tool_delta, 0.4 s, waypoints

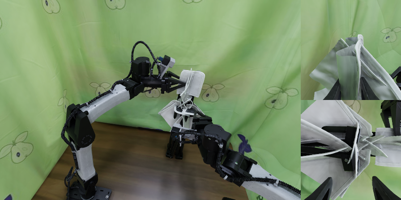R 187 450 471, -3 7 100, 0 -100 7, 64. L 136 340 584, 100 -1 -10, -10 0 -100, 29. Camera 799, 0 60 80, 100 0 0

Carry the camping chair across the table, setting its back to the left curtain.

R503500536500503500499 L498501501500499499495
